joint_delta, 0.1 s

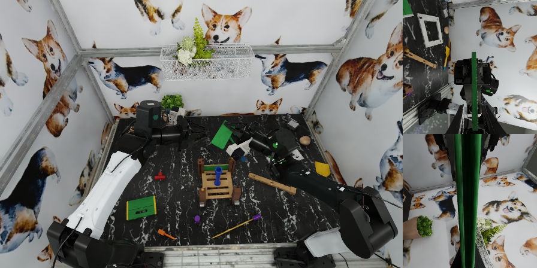R joints 25 82 50 48 -35 -70, 347 -34 364, 47 85 22, 5 -28 96, 8. L joints -21 78 83 -29 50 -70, 301 46 386, 26 -92 -27, 6 -27 96, 23. Camera -130 61 891, 64 -1 -76, -3 -100 -1

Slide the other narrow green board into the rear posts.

R500499499495499499492 L454519512521449488500
